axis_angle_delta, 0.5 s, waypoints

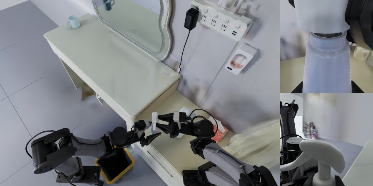R 179 -63 284, 13 97 18, 98 -15 9, 29. L 180 -65 193, 39 -92 -3, -92 -39 3, 56. Camera -117 -2 932, 56 2 -83, 3 -100 0

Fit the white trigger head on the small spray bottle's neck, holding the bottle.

right position: -0.2 0.1 -0.1; rotation: -0.18 0.54 0.82 0.8; gripper: 2.3
left position: 0.0 0.0 0.0; gripper: 4.0
